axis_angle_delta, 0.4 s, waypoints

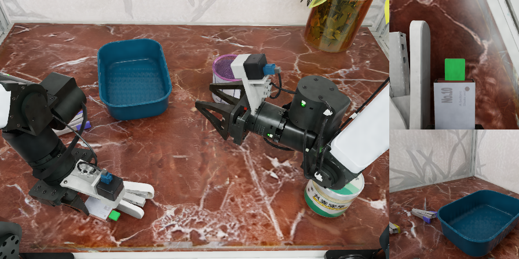R 262 -16 160, 51 86 -1, 86 -51 -1, 50. L 117 196 40, -14 -31 -94, -91 41 0, 30. Camera -164 24 571, 65 -2 -76, -1 -100 2

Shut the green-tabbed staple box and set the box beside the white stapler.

right position: 0.0 0.0 0.0; gripper: 5.0
left position: -1.0 -0.1 -2.4; rotation: -0.60 0.58 -0.55 2.7; gripper: 2.8
